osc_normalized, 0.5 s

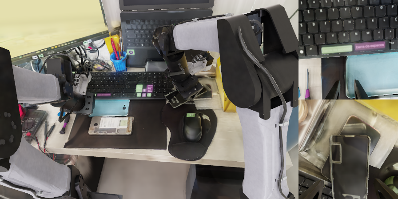R 389 -61 57, 22 -26 -94, -83 -56 -4, 83. L 311 277 32, 50 0 -86, -1 -100 -1, 25. Camera -85 -4 561, 63 10 -77, 10 -99 -5

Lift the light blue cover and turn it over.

[-0.004, -0.009, -0.083, -0.031, 0.054, -0.003, -0.82, 0.014, 0.004, -0.067, -0.013, 0.063, 0.000, 0.49]
